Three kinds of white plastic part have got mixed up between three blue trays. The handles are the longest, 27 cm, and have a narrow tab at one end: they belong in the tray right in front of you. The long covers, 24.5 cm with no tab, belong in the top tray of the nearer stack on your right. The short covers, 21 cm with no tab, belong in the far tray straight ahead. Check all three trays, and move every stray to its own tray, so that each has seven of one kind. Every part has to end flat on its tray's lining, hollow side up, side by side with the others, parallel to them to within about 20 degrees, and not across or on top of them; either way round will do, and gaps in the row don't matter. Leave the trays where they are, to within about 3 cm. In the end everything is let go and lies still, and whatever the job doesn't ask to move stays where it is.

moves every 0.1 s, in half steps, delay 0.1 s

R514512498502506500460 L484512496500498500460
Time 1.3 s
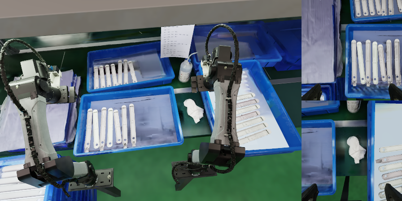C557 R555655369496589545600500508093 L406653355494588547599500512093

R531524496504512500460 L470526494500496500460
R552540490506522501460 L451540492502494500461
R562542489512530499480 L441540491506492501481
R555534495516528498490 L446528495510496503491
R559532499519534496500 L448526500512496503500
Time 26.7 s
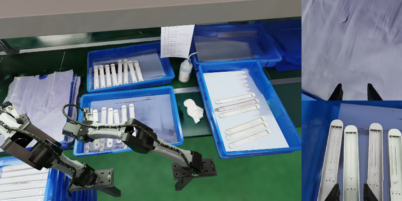C557 R417722356487574565598500520035 L342696344475588541584499555036

R502546498
R500544498
R500538498
R502532498
R502528498
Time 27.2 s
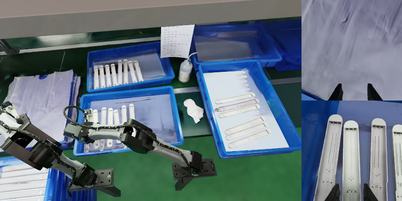C557 R417726356487575565598500520035 L342696344475588541584499555036

R502526498
R502526498
R504524498
R504518498
R502508498
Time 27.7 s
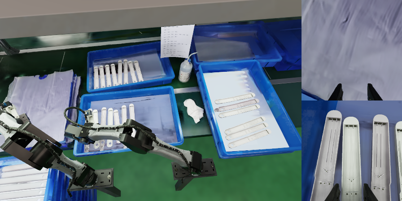C557 R417728356487575565598499520035 L342696344475588541584499555036

hold
hold
hold
R500498498500498500479
R500498498500498500479
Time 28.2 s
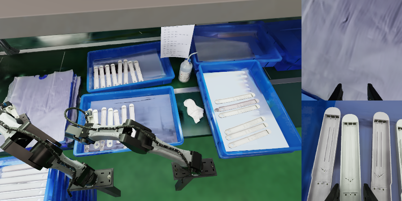C557 R417729356488575565598498520030 L342696344475588541584499555036

R500498498500498500489
R500498500500498500489
R500498500500498500489
R500478500
R500460498
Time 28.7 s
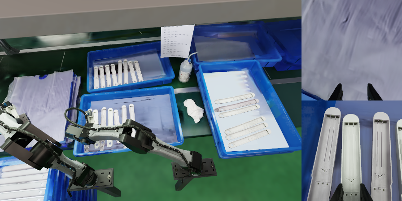C557 R417729356487575565598498520025 L342696344475588541584499555036

R500432500
R498406500
R496410500
R494424501
R498444500
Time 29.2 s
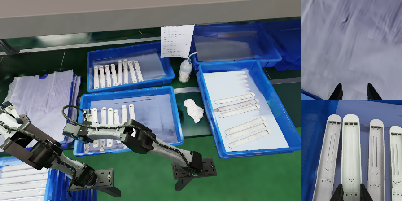C557 R418724356489575565598496521025 L342696344475588541584499555036

R496450500
R492448501501500508490
R490448501501500508490
R488450501501500508490
R490460501501500508490
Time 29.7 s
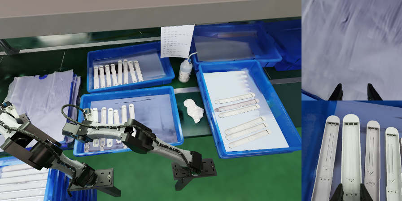C557 R418722356490575565598496521025 L342696344475588541584499555036

R496478500
hold
R502512498
R502514498
R502514500
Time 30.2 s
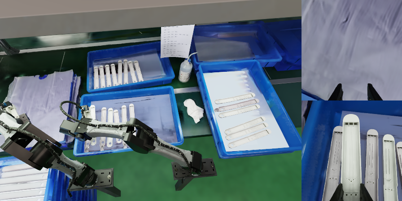C557 R417716356487575565598499521025 L342696344475588541584499555036

R502514500
R502512500
R502512500
R502512500
R502512500
R502512500
R502510500
R500508500
R500508500
R500506500
R500506500
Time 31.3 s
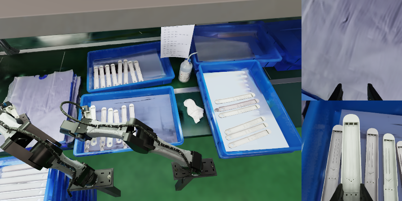C557 R417717356487575565598499521025 L342696344475588541584499555036

R500506500
R500506500
R506490503
R512474503
R539470513500504498490
R568464522500508498490
R583448528500510502490
R556426533503510512490
R550418538506512519490
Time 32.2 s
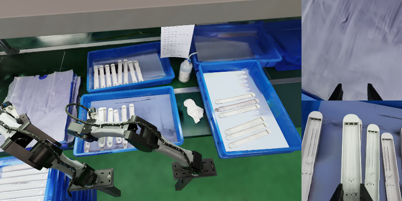C557 R429720356495577564598490519025 L342696344475588541584499555036

R554428537506514519490
R573442533505514513490
R557446531505514513490
R556444533505516513490
R560444534506516513490
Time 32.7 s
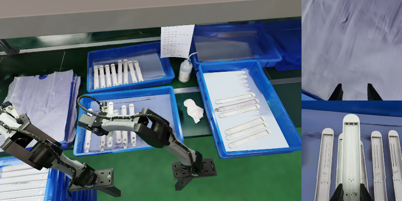C557 R442714361498577564599493512025 L342696344475588541584499555036

R579446534505518511490
R565446532505516511490
R562444534506518513490
R567448532507520511490
R583452532507522509490
